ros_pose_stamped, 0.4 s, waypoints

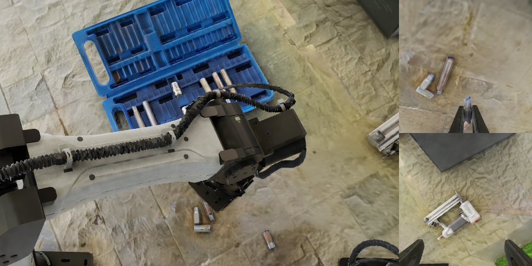R 277 -482 322, 48 -2 -87, -3 -100 1, 94. L 146 -18 62, 1 0 -100, 70 -71 1, 11. Camera -1 -2 716, 35 4 -94, 2 -100 -4
right_pose: {position: {x: 0.2774, y: -0.4816, z: 0.3222}, orientation: {x: 0.968, y: -0.011, z: 0.250, w: 0.007}}
right_gripper: {position: 0.0940}
left_pose: {position: {x: 0.1456, y: -0.0182, z: 0.0618}, orientation: {x: 0.925, y: 0.380, z: 0.004, w: 0.003}}
left_gripper: {position: 0.0105}

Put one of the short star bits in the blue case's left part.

right_pose: {position: {x: 0.2774, y: -0.4814, z: 0.3224}, orientation: {x: 0.968, y: -0.011, z: 0.251, w: 0.007}}
left_pose: {position: {x: 0.2716, y: 0.0700, z: 0.0949}, orientation: {x: 0.972, y: 0.234, z: -0.003, w: -0.002}}
left_gripper: {position: 0.0000}
